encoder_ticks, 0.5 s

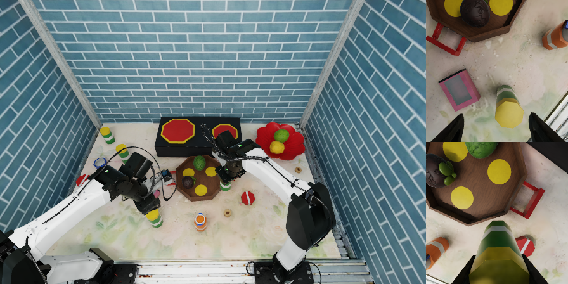R joints 32 95 81 -60 1 0, 310 -120 156, 23 12 -97, 52 -85 2, 46. L joints -31 72 60 -60 6 23, 219 153 159, 21 -25 -95, -82 -57 -3, 70. Camera -120 -52 890, 64 -2 -77, -1 -100 1
2409,3130,2968,1365,2056,2043,46,1693,2869,2730,1370,2114,2313,70

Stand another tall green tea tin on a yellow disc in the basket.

2395,3437,3353,1290,2041,2010,34,1706,2806,2637,1345,2131,2377,71
